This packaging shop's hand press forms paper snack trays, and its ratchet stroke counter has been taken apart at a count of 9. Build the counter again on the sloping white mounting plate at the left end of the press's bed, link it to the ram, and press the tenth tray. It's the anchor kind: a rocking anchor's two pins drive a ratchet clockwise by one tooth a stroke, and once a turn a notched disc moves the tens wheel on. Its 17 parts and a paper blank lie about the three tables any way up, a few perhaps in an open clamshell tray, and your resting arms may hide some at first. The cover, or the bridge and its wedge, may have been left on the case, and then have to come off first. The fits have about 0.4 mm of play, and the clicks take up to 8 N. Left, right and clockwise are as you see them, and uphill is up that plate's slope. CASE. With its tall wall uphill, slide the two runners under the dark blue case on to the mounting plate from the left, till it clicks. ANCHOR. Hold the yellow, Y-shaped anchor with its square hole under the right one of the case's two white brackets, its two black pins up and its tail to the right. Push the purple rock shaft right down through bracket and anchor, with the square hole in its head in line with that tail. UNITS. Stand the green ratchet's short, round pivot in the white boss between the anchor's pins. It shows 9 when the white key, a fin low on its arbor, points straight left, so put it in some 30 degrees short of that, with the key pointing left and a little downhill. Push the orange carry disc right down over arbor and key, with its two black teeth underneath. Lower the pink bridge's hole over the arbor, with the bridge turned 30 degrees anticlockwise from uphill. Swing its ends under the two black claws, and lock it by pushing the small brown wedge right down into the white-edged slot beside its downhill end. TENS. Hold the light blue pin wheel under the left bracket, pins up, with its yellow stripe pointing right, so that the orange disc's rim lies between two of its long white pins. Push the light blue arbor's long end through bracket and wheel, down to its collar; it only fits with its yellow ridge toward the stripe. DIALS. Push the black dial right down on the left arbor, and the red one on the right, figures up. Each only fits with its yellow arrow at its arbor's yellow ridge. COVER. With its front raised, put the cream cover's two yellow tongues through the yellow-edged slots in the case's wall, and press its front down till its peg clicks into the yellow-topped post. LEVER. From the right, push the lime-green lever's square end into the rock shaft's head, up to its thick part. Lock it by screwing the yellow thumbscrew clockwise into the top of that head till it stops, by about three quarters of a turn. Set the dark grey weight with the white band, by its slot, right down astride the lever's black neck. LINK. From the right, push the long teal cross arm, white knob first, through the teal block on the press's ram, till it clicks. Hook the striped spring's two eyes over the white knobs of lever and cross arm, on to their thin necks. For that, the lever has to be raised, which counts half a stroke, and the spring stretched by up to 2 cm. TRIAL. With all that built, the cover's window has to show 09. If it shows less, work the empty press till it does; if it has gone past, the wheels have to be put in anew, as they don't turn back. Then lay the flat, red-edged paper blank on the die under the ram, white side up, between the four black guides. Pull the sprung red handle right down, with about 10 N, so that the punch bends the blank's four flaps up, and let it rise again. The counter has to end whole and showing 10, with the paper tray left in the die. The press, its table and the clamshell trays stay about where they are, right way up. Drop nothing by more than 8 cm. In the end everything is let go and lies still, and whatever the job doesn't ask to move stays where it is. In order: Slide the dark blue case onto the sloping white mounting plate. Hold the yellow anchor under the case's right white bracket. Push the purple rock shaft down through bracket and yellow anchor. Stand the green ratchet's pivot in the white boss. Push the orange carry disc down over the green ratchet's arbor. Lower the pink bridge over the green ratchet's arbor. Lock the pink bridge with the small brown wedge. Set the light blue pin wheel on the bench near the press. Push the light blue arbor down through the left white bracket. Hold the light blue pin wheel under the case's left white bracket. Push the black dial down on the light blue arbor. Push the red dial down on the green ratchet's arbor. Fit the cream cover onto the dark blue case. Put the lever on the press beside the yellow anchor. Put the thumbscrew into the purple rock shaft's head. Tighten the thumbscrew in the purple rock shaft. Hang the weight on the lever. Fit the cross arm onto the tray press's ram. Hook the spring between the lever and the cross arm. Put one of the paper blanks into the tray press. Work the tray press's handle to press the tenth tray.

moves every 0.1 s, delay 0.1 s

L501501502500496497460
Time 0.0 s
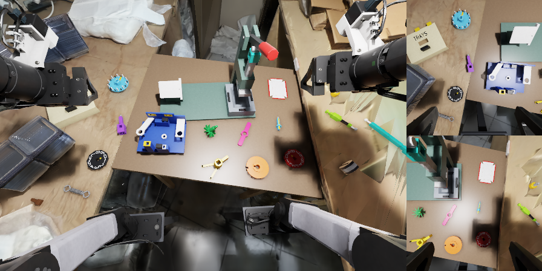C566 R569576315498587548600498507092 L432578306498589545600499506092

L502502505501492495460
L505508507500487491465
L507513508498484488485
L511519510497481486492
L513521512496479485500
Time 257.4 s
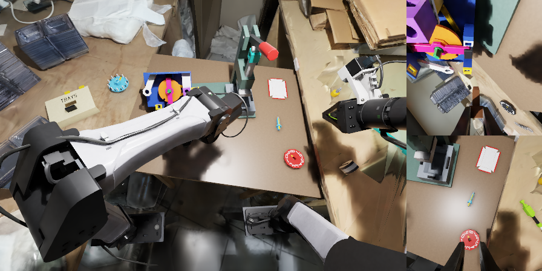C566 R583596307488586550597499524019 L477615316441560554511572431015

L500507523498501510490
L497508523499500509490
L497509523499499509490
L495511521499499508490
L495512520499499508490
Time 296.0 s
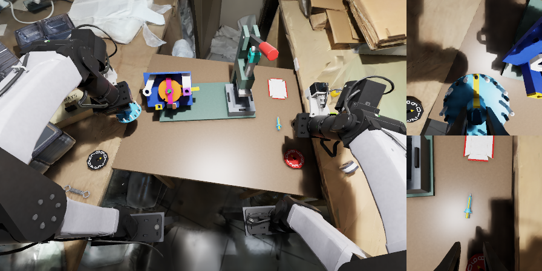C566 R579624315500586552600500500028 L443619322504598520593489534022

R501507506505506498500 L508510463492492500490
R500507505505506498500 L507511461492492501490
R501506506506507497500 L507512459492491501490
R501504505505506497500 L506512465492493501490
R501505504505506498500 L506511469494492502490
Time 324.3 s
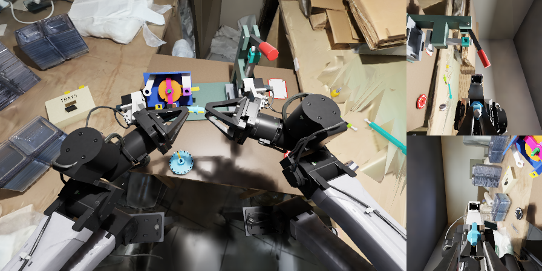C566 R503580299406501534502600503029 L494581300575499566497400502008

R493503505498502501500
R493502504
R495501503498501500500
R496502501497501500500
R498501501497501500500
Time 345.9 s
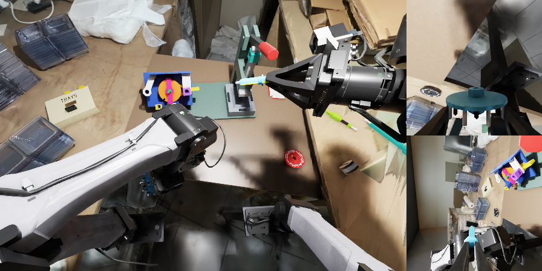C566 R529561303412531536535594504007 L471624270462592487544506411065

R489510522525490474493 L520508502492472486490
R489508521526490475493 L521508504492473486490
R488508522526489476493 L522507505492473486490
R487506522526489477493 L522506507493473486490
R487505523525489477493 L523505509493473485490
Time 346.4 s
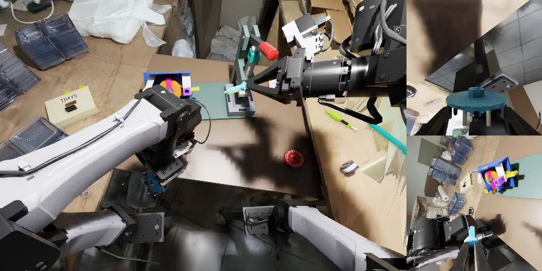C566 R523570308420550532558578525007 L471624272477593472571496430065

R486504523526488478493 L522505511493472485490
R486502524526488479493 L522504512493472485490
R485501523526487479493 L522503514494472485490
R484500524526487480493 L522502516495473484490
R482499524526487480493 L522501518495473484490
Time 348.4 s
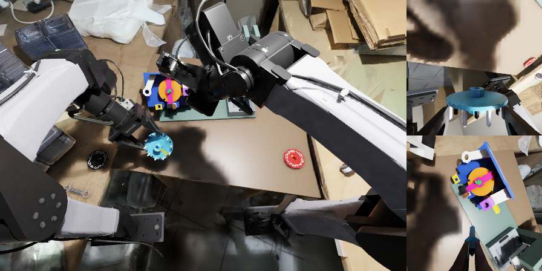C566 R494594319464582545538469587007 L466615296558579480575457550065

R467481512525487487493 L495486540502474479490
R467481510525488487493 L492484540502474479490
R466480508525488488493 L489483541503474479490
R465480507525488488493 L486482541504474479490
R463480505523489490493 L483481540504475478490
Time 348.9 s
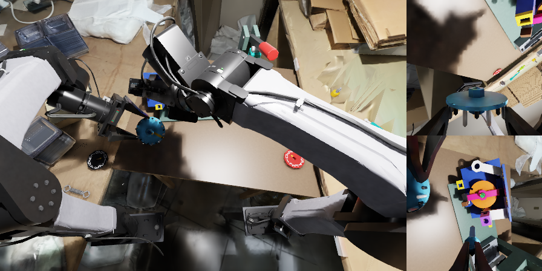C566 R484596317472579555513446583007 L459610304572570499549451572065

R462480504522489491493 L480480540505475478490
R462482506518491495493 L476479539506475478490
R462484508515493499493 L474479537506475478490
R464488512511495502493 L471480537508476479490
R464490515508497505493 L469481537509477480490
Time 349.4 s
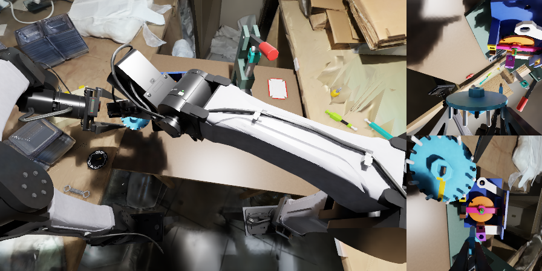C566 R474598315474574562493434575007 L448605312578559522517447583065

R466492516507498506493 L470490538511481484490
R468492516507498507493 L471497539512484487490
R470492516506498506493 L477509542512489490490
R471491516506498506493 L482517543512493492490
R472491516506499506493 L487522543512496493490
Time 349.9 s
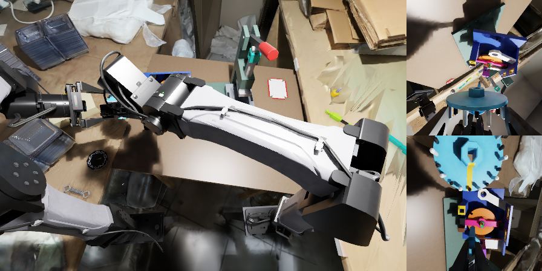C566 R467603319474573563491434574007 L437606319577551538495445584065

R474492515506499506493 L490523542512497494490
R476492515506499506493 L493522540512498494490
R477490514506499506493 L497521537512498494490
R480487512506499507493 L500514531511499493490
R480485511506499507493 L502512528511499493490
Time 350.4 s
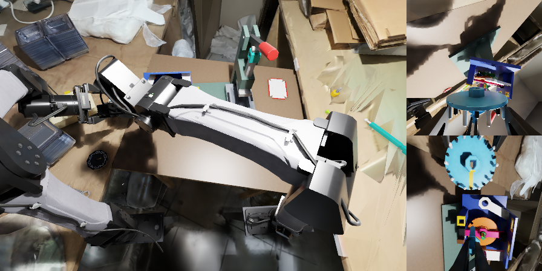C566 R463607321474573563491433574007 L433617328576551541493444583065

R481485511506499506493 L503512525510500492490
R482487510505499506493 L504512524509500492490
R483487510505499505493 L505511521509500492490
R484486509505499505493 L505508520509500492490
R484486509505499506493 L505506519509500492490
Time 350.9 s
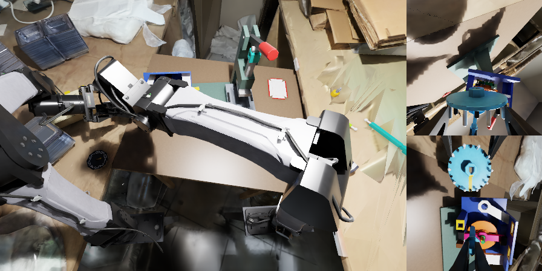C566 R462607322474573563491433574007 L432622332575551541493444582065

R484486509505499506493 L506508518508500491490
R484487509505499505493 L506509517508500491490
R485487509505499505493 L507509517508500492490
R485487509505499505493 L507507516508500492490
R485486509505499505493 L508505514508500491490
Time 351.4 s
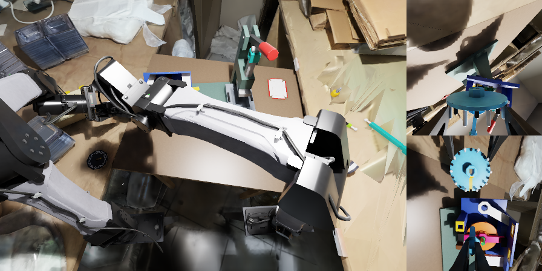C566 R461608322474573563491433574007 L432624334575551542493443582065

R485485509505499505493 L507504512508501491490
R487487508504500505493 L507504511507501491490
R492491505503500503493 L507503510507501491490
R496496502 L507502510508501491490
L507500509508501492490
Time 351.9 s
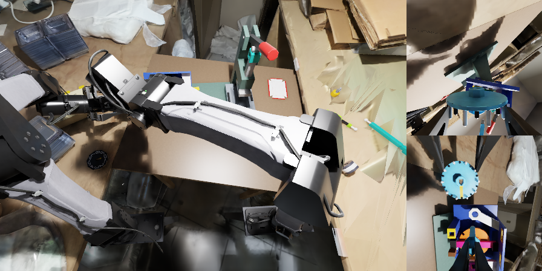C566 R457604325470569565494430571007 L432626335575550542492443582065

L505497508508501494490
L503494507507500496490
L502493505505500497490
L501495502503500498490
L501497500
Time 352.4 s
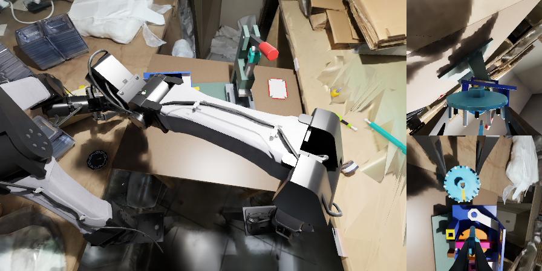C566 R457604325470569566494430571007 L433626337578543545489439578065

hold
hold
R502502499 L503504502
R503503499499500499493 L506507504498500501490
R502503499 L511507505
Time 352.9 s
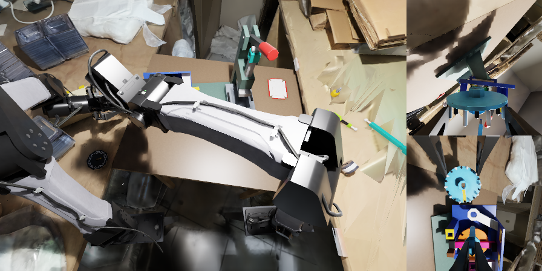C566 R457604325470569566494429571007 L434626338579542545488438577065

R502503499 L513505505497499501490
R502503498 L514502504498498501490
R502503498 L513497504499498502490
R502503498 L511492504500498503490
R502503499 L509490506502499505490
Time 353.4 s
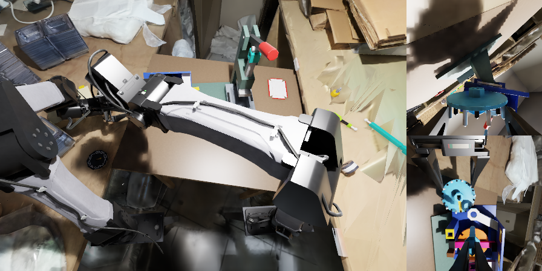C566 R457604325470569566494429571007 L441629337581540543486442580065

R502503499 L505490506502498506490
R502503498 L503491504502498506490
R501503498 L503491502502498506490
R501503498 L503491502502499506490
R502503498 L505491502502500505490
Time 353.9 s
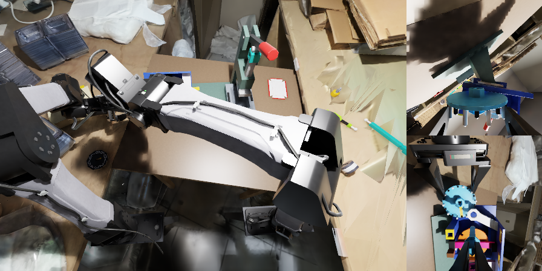C566 R457604325470569566494429571007 L444629338581540543486442580065

R502503499 L507490501501500505490
R502503499 L508490500501501504490
R501503498 L509490499501501504490
R501503498 L509490499501501503490
R501503498 L509490499501501503490
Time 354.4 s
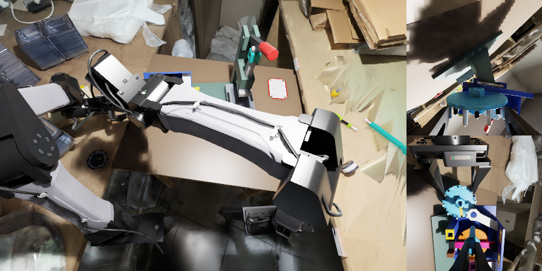C566 R457604325470569566494429571007 L444629338580541544486442580065

R502503499 L509490499501501503490
R502502499 L509490499
R501502499 L509490499
L508491499
L508491499
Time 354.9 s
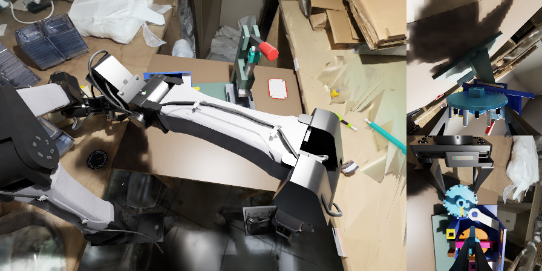C566 R458605325471569566494430571007 L444628338578544544488441580065

L508491499
L508491499
L507491497500503499490
L505491494500503499490
L501491495501503500490
L498491495
L497491495
L495492496
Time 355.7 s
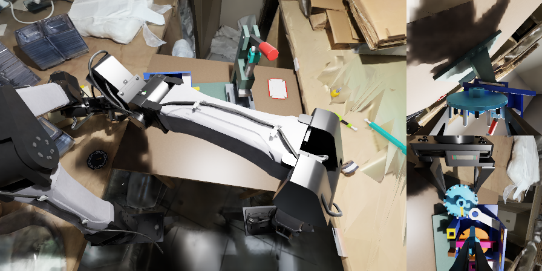C566 R458605325471569566493430571007 L444628337578544544490439579065

L491493497499500499490
L490494500
L488495502
L487496504500498500490
L487497504
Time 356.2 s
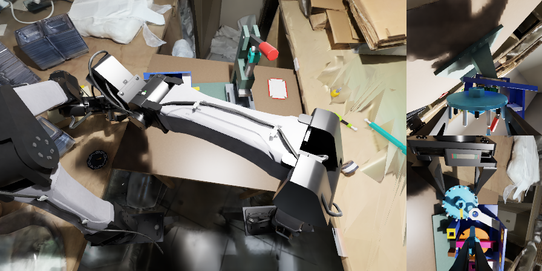C566 R458605325471569566493430571007 L445627336580544542492439579065

L488499503
L489500502
L489500502
L489500502
L489500502
L491500501
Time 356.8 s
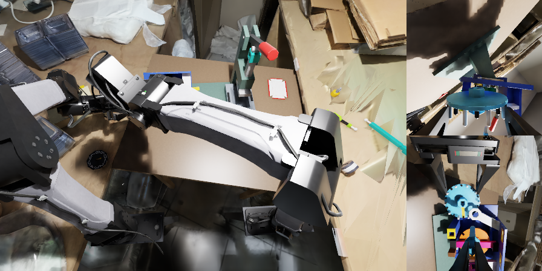C566 R458605325471569566493430571007 L443626337579544543492439578065

L496500500
hold
hold
hold
hold
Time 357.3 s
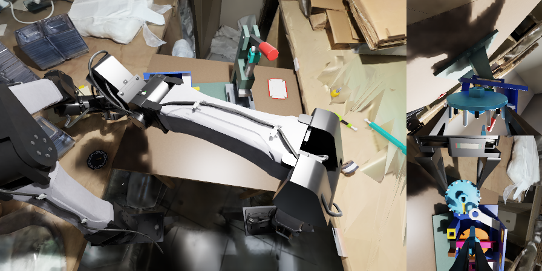C566 R458605325471569566493430571007 L442626337579544543490439579065

L501500502
L502501504501499501490
L505501504
L507500504
L511499502502501501490
L515497500503502501490
L512497500503502501490
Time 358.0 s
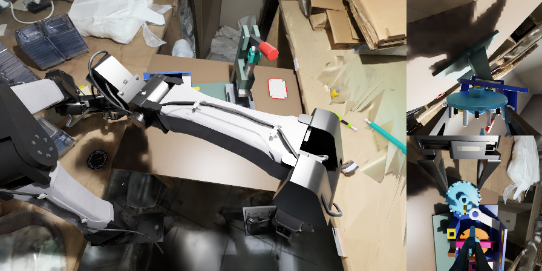C566 R458605325471569566493430571007 L443626338579544543489441580065

L510496498504503500490
L508495497505504500490
L507495498507506500490
L506496499508507500490
L505498501508507499490
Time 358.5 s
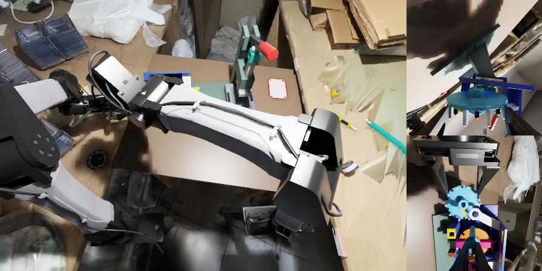C566 R458605325471569566493430571007 L445626338581542541492438578065

L505500501507506499490
L504500500506506499490
L504499501506506499490
L502500503506505500490
L501502504504503500490
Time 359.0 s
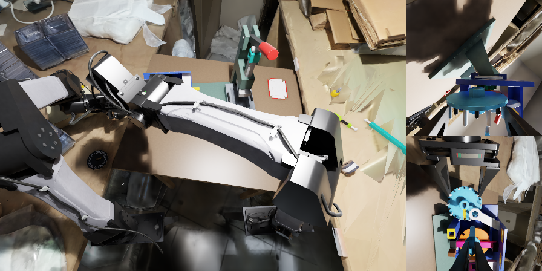C566 R458605325471569566493430571007 L445626339584538539497431573065

L501502502502502500490
hold
hold
hold
hold
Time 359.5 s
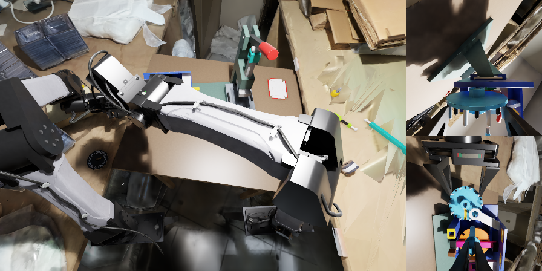C566 R458605325471569566493430571007 L445626340585537538499430571065

L501499502
L502498504501500499490
L503497506
L504496506
L505495507500499499490
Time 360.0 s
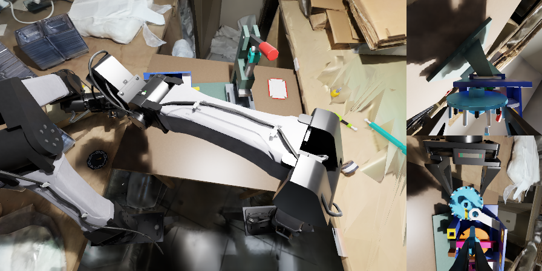C566 R458605325471569566493430571007 L445626340585537538498430571065

L505494508
L505494509
L505493509
L504492510503499501490
L504491511504499501490
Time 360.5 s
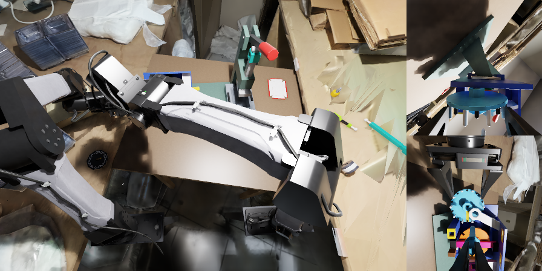C566 R458605325471569566493430571007 L446625341585536538496433574065

L504491511505499503490
L505491512506500504490
L506490512506500504490
L500500500500500500490
hold
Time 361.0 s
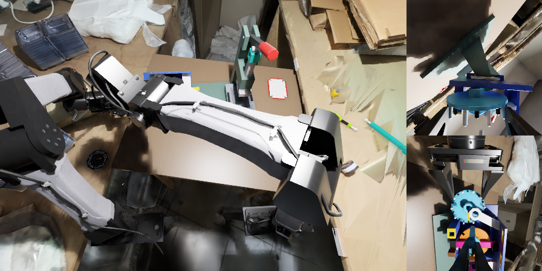C566 R458605325471569566493430571007 L447625341586536538494434575065

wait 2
L500500503504501502490
L499500504506501503490
L499500504508501504490
L499499504509501505490
L499499503509501505490
L499499502510502505490
L501498501510502504490
L502496500509502503490
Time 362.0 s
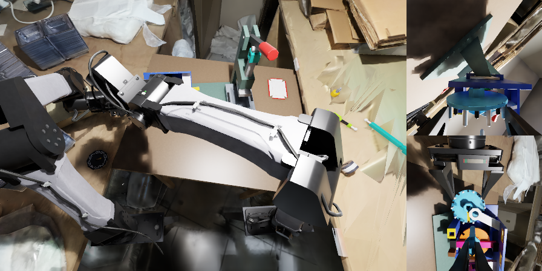C566 R458605325471569566493430571007 L447625341586535538496432573065

L501496502508501502490
L501495504508501500490
L501496504505500502490
L502498504503499503490
L503496502501499502490
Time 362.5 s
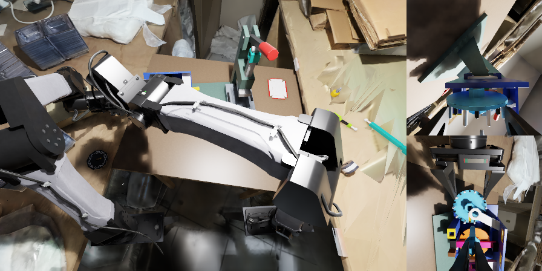C566 R458605325471569566493430571007 L447625342586534539497429570065

L505494501500500501490
L506494500
L505493503502501501490
L504492506504501501490
L503491508505501501490
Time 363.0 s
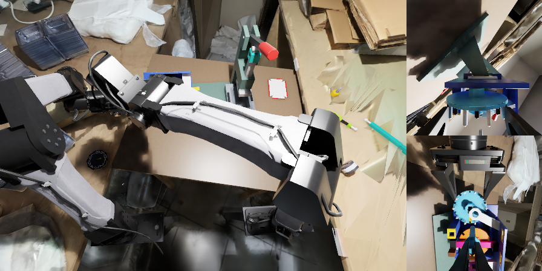C566 R458605325471569566493430571007 L447624342586534538496430571065

L503492510506500502490
L503493512506500504490
L504493510504499504490
L506493510504499504490
L508492508503499504490
L500500500500500500490
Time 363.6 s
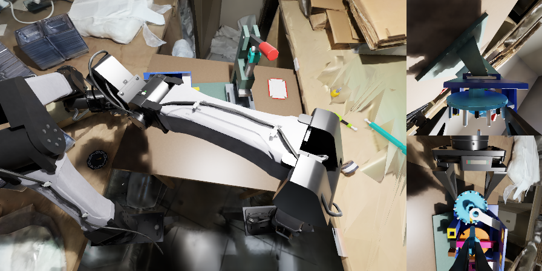C566 R458605325471569566493430571007 L447624342586534538495431572065

hold
hold
hold
L500500502503501502490
L499500502504501505490
L499499501504501505490
